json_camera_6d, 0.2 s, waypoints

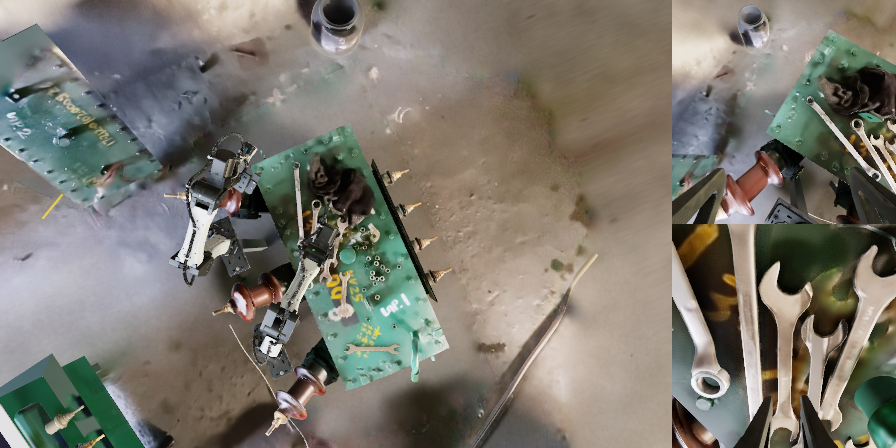R -55 78 1953, 3 -9 100, 100 7 -2, 22. L -281 -179 1692, 31 -39 87, 82 57 -4, 94. Camera 2001, -3 -4 -100
{"right": {"position": [-0.055, 0.078, 1.953], "rotation": [0.070, -0.993, -0.094, 0.997, 0.072, -0.025], "gripper": 0.022}, "left": {"position": [-0.281, -0.179, 1.692], "rotation": [0.479, -0.722, -0.499, 0.820, 0.571, -0.038], "gripper": 0.094}}

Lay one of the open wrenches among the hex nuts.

{"right": {"position": [-0.056, 0.080, 1.974], "rotation": [0.105, -0.990, -0.090, 0.994, 0.108, -0.027], "gripper": 0.021}, "left": {"position": [-0.282, -0.179, 1.692], "rotation": [0.480, -0.722, -0.499, 0.820, 0.571, -0.038], "gripper": 0.094}}
